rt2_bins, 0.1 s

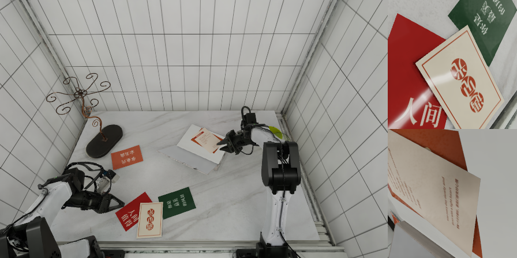R 461 -179 62, 21 71 -68, -59 -46 -67, 24. L 172 227 94, 11 -74 -66, -42 -64 65, 9. Camera -116 -53 876, 65 0 -76, 0 -100 0

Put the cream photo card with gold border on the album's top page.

0 127 127 130 126 130 129 183 128 128 128 128 128 128 230
